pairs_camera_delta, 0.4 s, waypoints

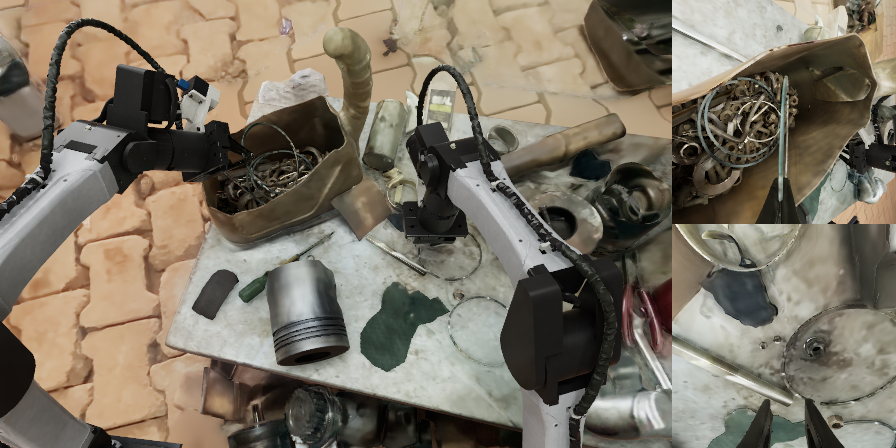R 161 31 794, 0 46 89, 100 -1 0, 25. L -144 -108 706, 64 -6 77, 75 -20 -63, 2. Camera 776, 0 -45 -89

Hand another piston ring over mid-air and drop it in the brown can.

R: position x=-2 y=+3 z=+22 rotation rx=+1.4 ry=-1.7 rz=-2.2 grip=+1 | L: position x=+0 y=-2 z=-1 rotation rx=+0.8 ry=+0.2 rz=-0.1 grip=+29
